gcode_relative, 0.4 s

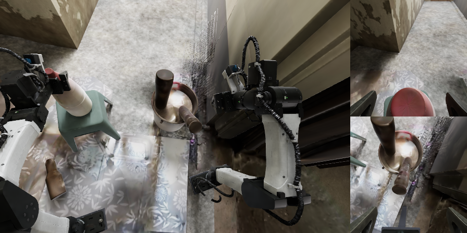R 272 -347 644, 46 -1 -89, 0 -100 1, 94. L 575 247 569, 91 -16 -37, -18 -98 -3, 93. Camera 82 -6 1149, 31 -25 -91, -31 -94 15

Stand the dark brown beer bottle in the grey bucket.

T2 G91 G1 X-0.7 Y0.7 Z-0.8 A0.1 B0.1 C0.0 S94.0
